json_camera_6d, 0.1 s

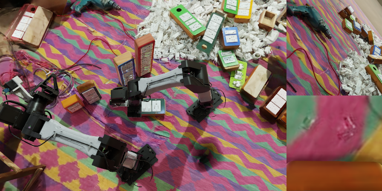R -45 55 1067, -5 31 95, -2 -95 31, 94. L -358 -54 786, 11 -85 52, 73 -28 -62, 93. Camera 1073, 0 -31 -95
{"right": {"position": [-0.045, 0.055, 1.067], "rotation": [-0.999, 0.004, -0.050, -0.020, -0.950, 0.312], "gripper": 0.094}, "left": {"position": [-0.358, -0.054, 0.786], "rotation": [-0.675, -0.444, -0.590, 0.730, -0.284, -0.621], "gripper": 0.093}}

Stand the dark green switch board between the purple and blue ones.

{"right": {"position": [-0.047, 0.058, 1.076], "rotation": [-0.999, 0.001, -0.032, -0.011, -0.950, 0.311], "gripper": 0.094}, "left": {"position": [-0.358, -0.054, 0.786], "rotation": [-0.675, -0.444, -0.589, 0.730, -0.285, -0.622], "gripper": 0.095}}
